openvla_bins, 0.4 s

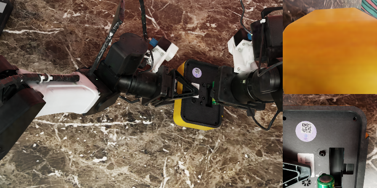R 157 -2 691, -34 9 94, 93 20 31, 13. L 103 1 743, 92 20 33, 38 -24 -89, 40. Camera 754, 0 -31 -95

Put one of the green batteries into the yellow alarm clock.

128 130 142 128 128 128 0 128 128 128 128 128 128 65
